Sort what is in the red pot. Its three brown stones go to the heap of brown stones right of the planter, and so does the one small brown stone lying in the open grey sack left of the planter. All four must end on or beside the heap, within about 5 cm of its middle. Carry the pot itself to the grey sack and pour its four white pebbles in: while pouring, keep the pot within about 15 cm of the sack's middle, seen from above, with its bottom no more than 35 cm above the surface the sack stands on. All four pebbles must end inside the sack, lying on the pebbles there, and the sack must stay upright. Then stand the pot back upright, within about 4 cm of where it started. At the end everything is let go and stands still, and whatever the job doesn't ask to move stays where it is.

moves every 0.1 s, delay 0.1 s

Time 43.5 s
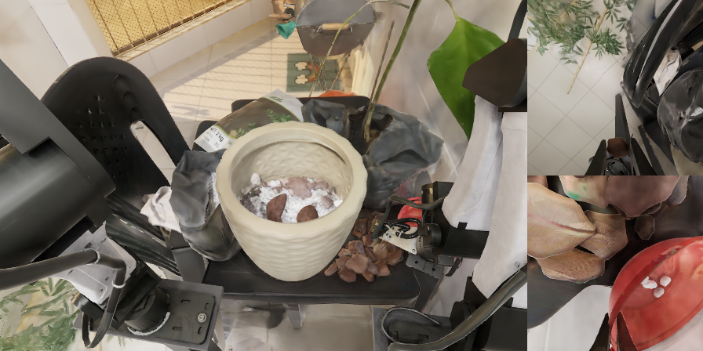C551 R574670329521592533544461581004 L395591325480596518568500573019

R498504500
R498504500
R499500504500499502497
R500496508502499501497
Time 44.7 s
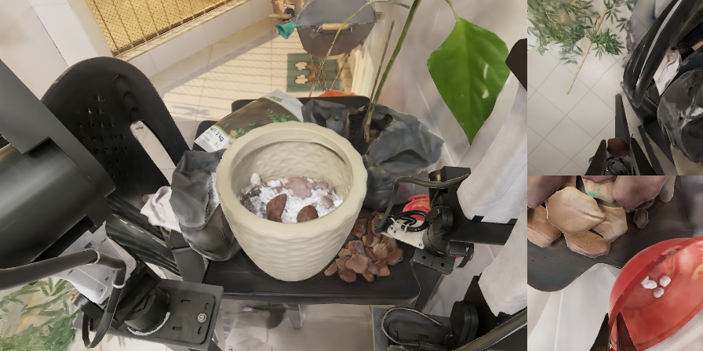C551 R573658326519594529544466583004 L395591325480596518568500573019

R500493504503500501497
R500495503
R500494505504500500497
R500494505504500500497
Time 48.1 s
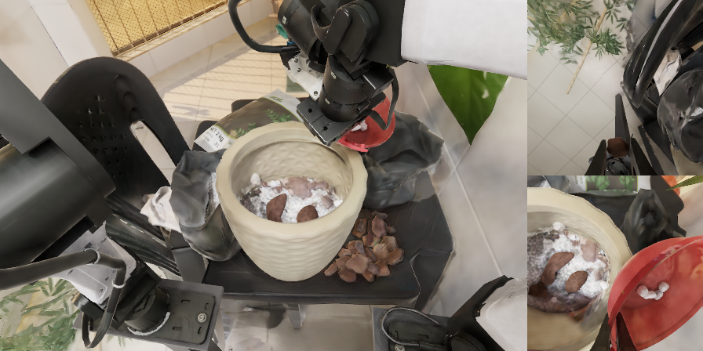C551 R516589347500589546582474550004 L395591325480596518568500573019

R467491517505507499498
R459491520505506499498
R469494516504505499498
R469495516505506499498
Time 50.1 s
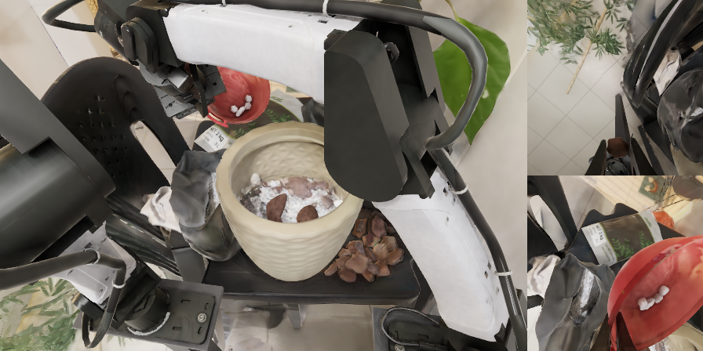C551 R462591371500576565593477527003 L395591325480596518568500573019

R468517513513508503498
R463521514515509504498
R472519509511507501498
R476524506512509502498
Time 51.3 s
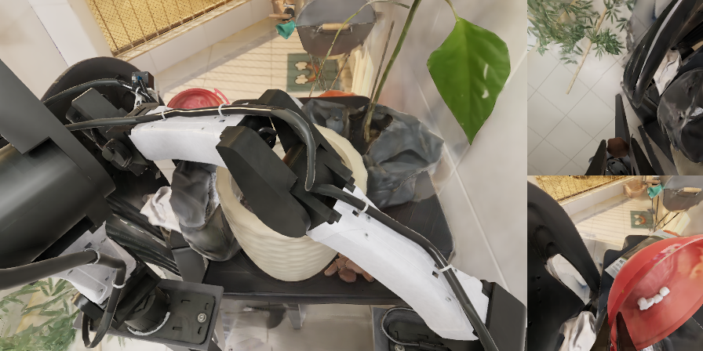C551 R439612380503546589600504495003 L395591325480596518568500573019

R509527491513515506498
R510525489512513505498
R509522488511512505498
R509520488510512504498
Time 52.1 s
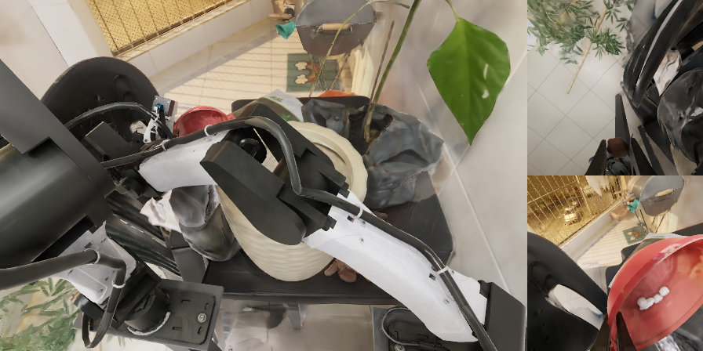C551 R442615379512529595592532478003 L395591325480596518568500573019

R508511486508510507498
R507506486509510508498
R506504486509509509498
R507503485509509509498
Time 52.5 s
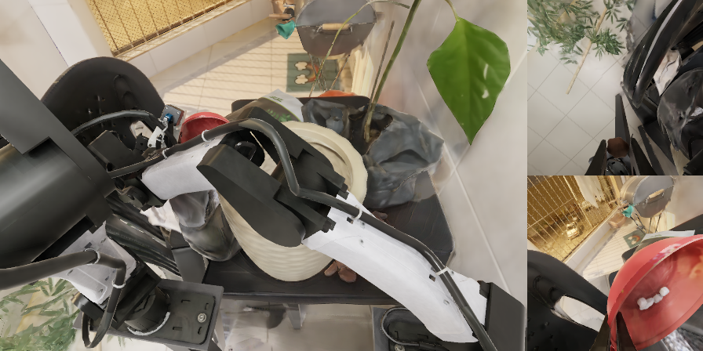C551 R444615378516524596586544474003 L395591325480596518568500573019

R507501486509509510498
R507497486509509511498
R506495486509508511498
R506492486509508512498
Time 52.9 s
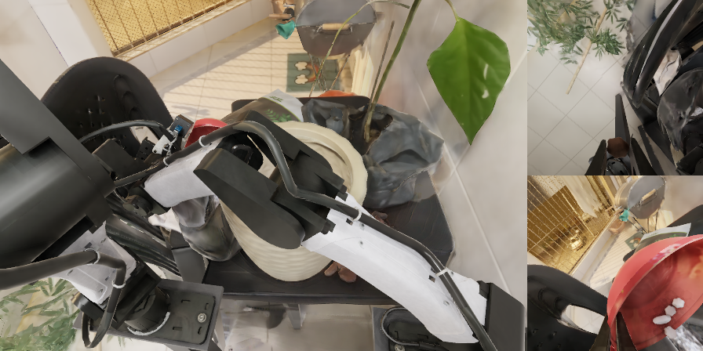C551 R445616377519521596579555473003 L395591325480596518568500573019

R505489485509508512498
R505486486510508513498
R504483486511507514498
R505482485511507514498
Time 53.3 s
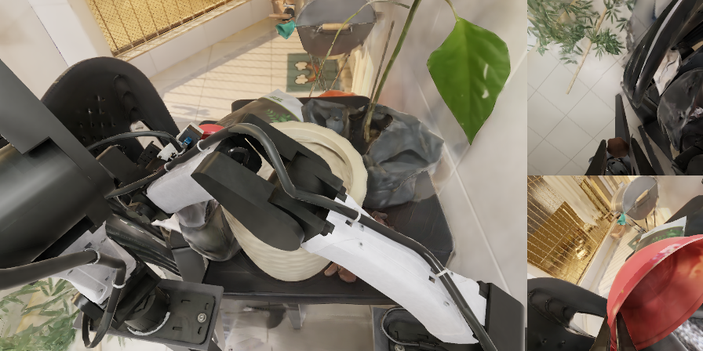C551 R447617375522517596568568473003 L395591325480596518568500573019

R505481485509507512498
R504480486509507511498
R503479487509506510498
R503481487508506508498
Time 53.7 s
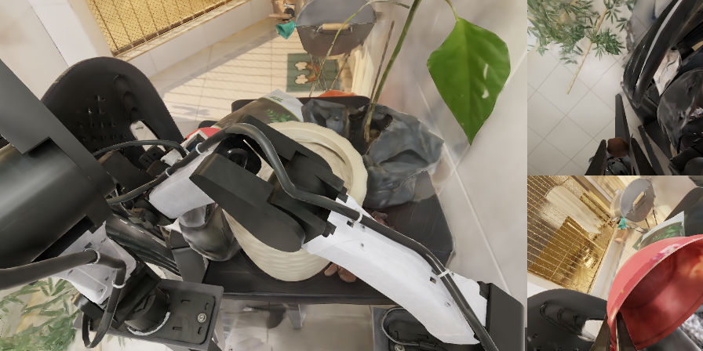C551 R449615374524513596557578475003 L395591325480596518568500573019

R502484487505505504498
R501485488504504503498
R499484490504503502498
R498483491504502502498
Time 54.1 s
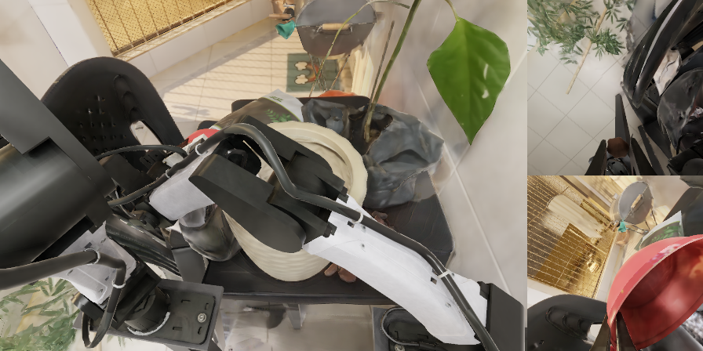C551 R450615373526513596554580475003 L395591325480596518568500573019

R498483491504502501498
R499484490503502500498
R499487492502502499498
R500493495
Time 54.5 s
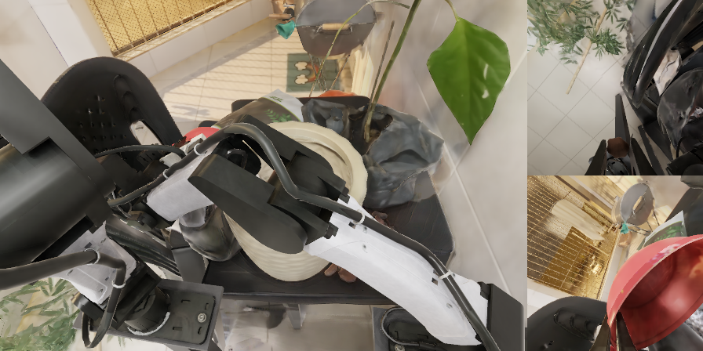C551 R449612371526511596552582477003 L395591325480596518568500573019

R501498498
hold
hold
hold
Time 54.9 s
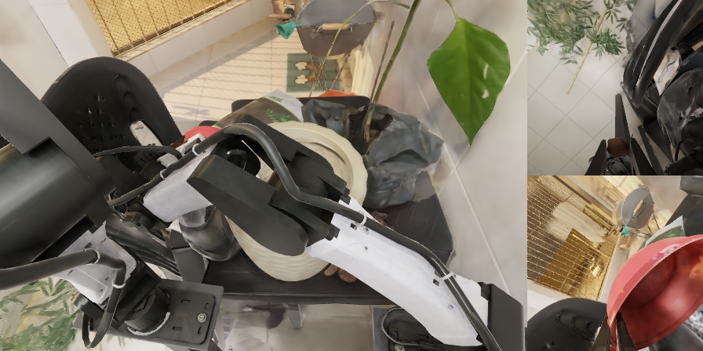C551 R450611370528510596553581476003 L395591325480596518568500573019

hold
hold
R497500503498498497498
R495501505496496494498
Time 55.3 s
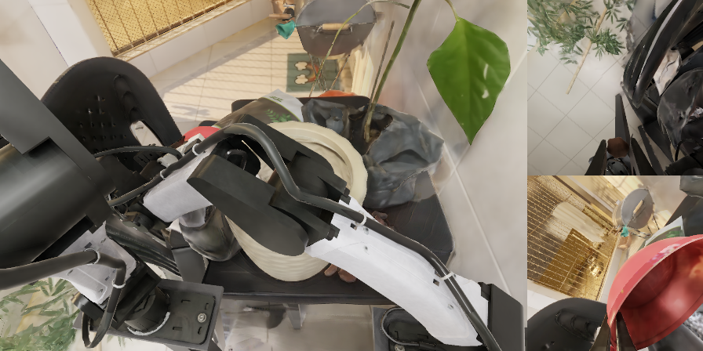C551 R450611370528510596553581476003 L395591325480596518568500573019

R493502507493493488498
R490503510490491483498
R490502511488489480498
R489500511487488478498
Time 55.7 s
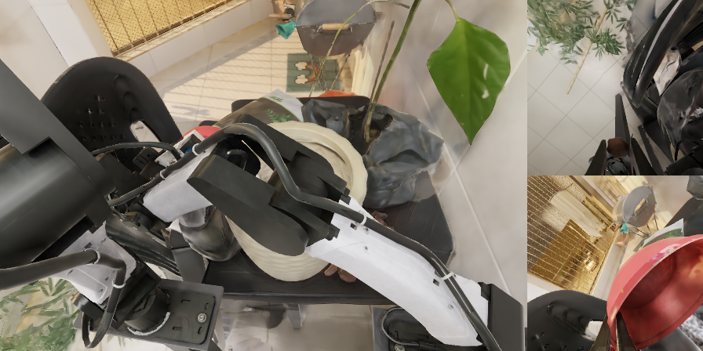C551 R448613371524513596566570474003 L395591325480596518568500573019

R488497512486488479498
R489492514486488480498
R490488516487488482498
R491487517488488483498
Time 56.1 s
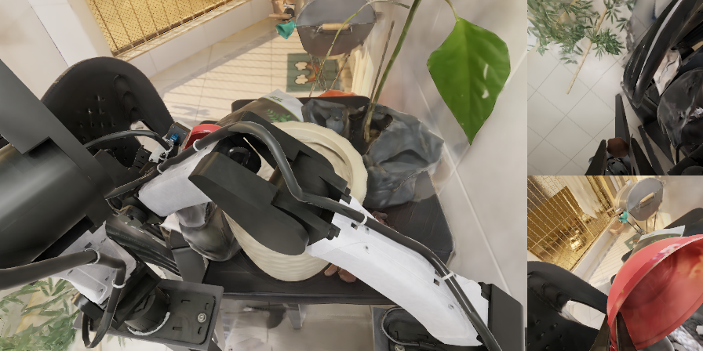C551 R445615371517523596584547473003 L395591325480596518568500573019

R492486517487487482498
R492485516487487482498
R493482515486486483498
R494479515486486484498
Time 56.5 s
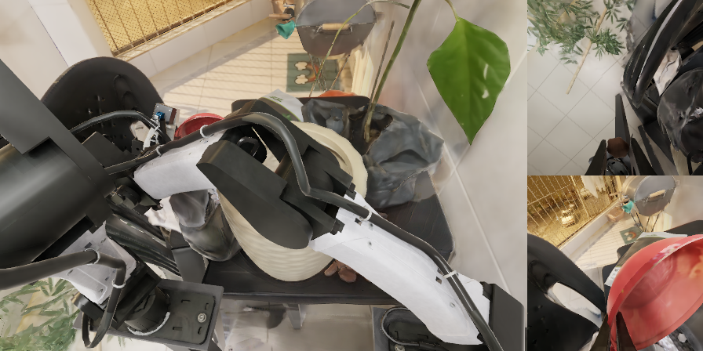C551 R444613374513534593595523479003 L395591325480596518568500573019

R496475514486486485498
R497473513486486486498
R501470511486486487498
R504468510486485487498
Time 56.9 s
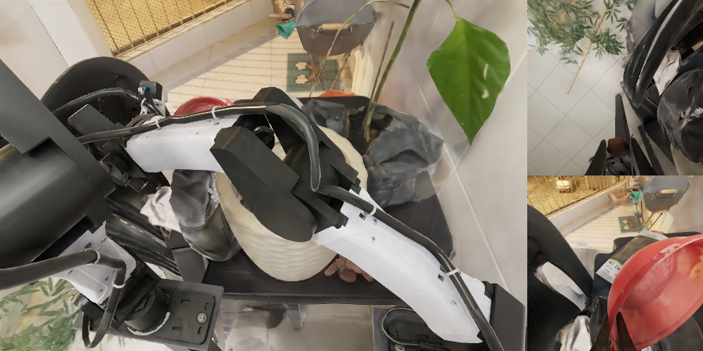C551 R444608375510547588599499489003 L395591325480596518568500573019

R510465508486485488498
R514462507486485488498
R521463503486485489498
R526464500486485490498
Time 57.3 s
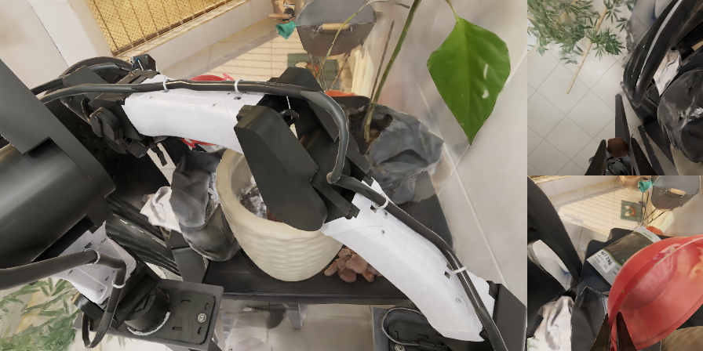C551 R449601375509559581599483502003 L395591325480596518568500573019

R522473499489488493498
R527484495490489493498
R532497489489490492498
R538503486487489490498
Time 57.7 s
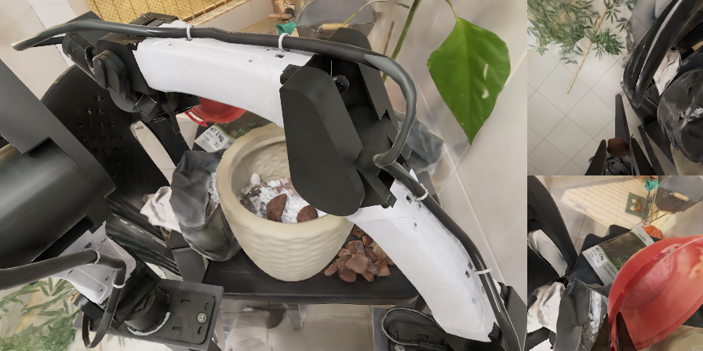C551 R457589373505566575596477514003 L395591325480596518568500573019

R528501492490492494498
R530499491491492495498
R533503487491493495498
R539505483491492494498
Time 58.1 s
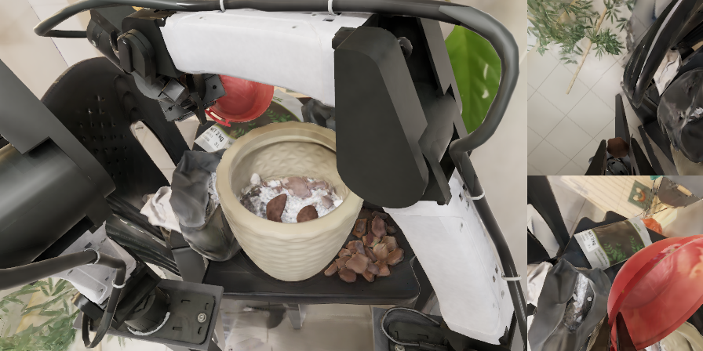C551 R469588367505573568592471525003 L395591325480596518568500573019

R529503489493494496498
R529502489493494497498 L505500501500501501490
R532506487493494497498 L510500502500503501490
R538508484492493496498 L513500502500504501490
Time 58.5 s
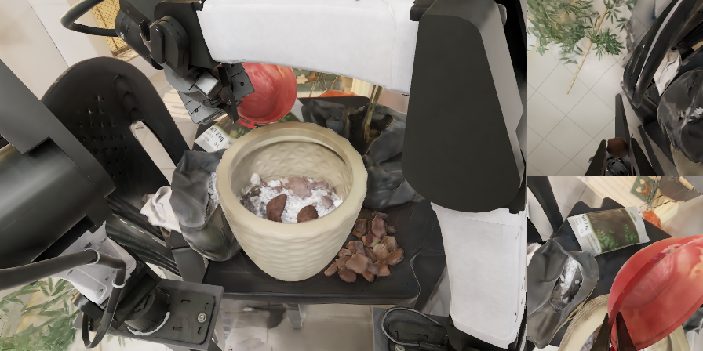C551 R480586361505577564590468531003 L395591325480596519569500573019

R528505490494494498498 L513500501500503500490
R528505490494494498498 L515501501499503500490
R531509488493494497498 L517502501499503500490
R538511485492494496498 L519502501499504500490
